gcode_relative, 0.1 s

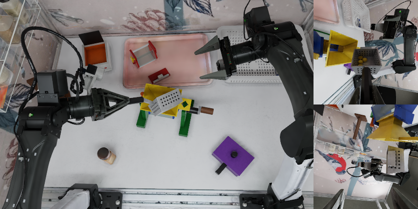R 371 -69 316, -11 95 -28, -93 -20 -32, 70. L 254 153 320, 28 -89 -37, -9 -40 91, 17. Camera -11 7 905, 40 8 -91, 2 -100 -8

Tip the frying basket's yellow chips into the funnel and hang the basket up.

T2 G91 G1 X1.5 Y0.4 Z0.2 A-0.7 B2.1 C0.7 S0.0
